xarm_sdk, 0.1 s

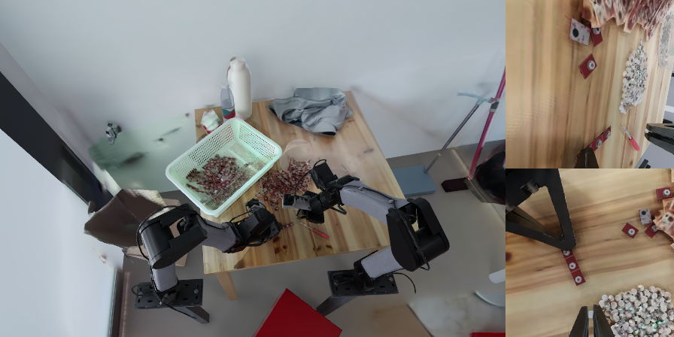R 221 -134 47, 3 47 -88, 99 -11 -2, 6. L 201 -62 15, 38 -66 -65, 17 -64 75, 0. Camera -182 35 976, 55 -1 -84, -5 -100 -2
right.set_servo_cartesian([220.5, -134.5, 46.5, -178.5, -28.2, 83.3])
right.set_gripper_position(55)
left.set_servo_cartesian([200.5, -62.1, 14.9, 130.7, -7.5, 23.7])
left.set_gripper_position(0)

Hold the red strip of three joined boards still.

right.set_servo_cartesian([215.8, -118.0, 44.7, -179.6, -33.7, 98.6])
right.set_gripper_position(22)
left.set_servo_cartesian([199.5, -58.2, 11.1, 131.8, -7.7, 23.5])
